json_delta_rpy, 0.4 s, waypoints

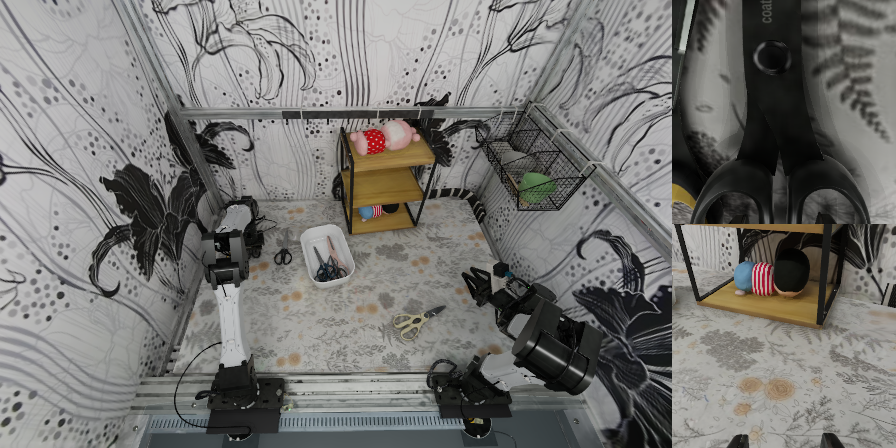R 293 -362 133, 87 47 -16, 48 -88 -2, 36. L 466 384 15, -3 15 -99, 26 -95 -15, 29. Camera -128 62 893, 64 -1 -77, -1 -100 -1

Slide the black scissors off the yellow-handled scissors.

{"right": {"position": {"x": -0.1, "y": 0.1, "z": -0.2}, "rotation": {"roll": 0.1, "pitch": 0.1, "yaw": 0.0}}, "left": {"position": {"x": -1.0, "y": 0.2, "z": 0.9}, "rotation": {"roll": 0.0, "pitch": -0.1, "yaw": -0.7}, "grip": 0.00}}
